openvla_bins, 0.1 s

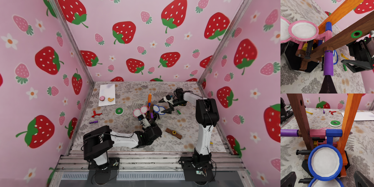R 169 106 912, -93 30 20, -11 -77 63, 92. L 87 192 820, 25 -47 85, 70 -52 -49, 0. Camera 886, -1 -63 -78

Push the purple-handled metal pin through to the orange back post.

128 128 128 128 128 128 247 128 128 128 128 128 128 0
